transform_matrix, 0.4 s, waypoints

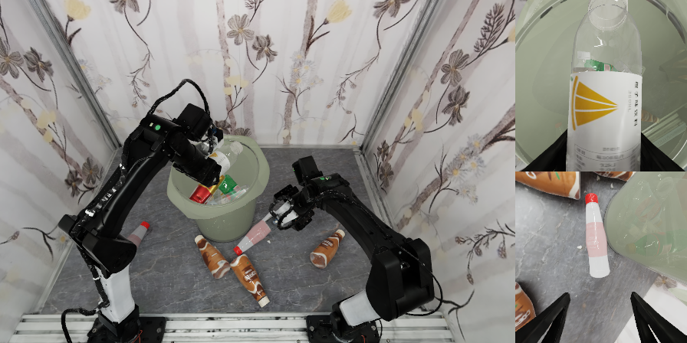R 299 -146 154, 22 38 -90, 72 56 41, 77. L 340 87 291, 29 -22 -93, -54 -84 3, 64. Camera -128 -40 869, 64 -3 -77, -1 -100 2
right matrix: -0.658 0.720 0.220 0.299 0.738 0.558 0.381 -0.146 0.152 0.413 -0.898 0.154; gripper: 0.077
left matrix: 0.789 -0.545 0.286 0.340 -0.499 -0.838 -0.220 0.087 0.359 0.031 -0.933 0.291; gripper: 0.064

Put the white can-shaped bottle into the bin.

right matrix: -0.699 0.696 0.167 0.298 0.694 0.602 0.394 -0.142 0.173 0.391 -0.904 0.139
left matrix: 0.820 -0.538 0.196 0.344 -0.525 -0.843 -0.119 0.091 0.229 -0.006 -0.973 0.252; gripper: 0.024
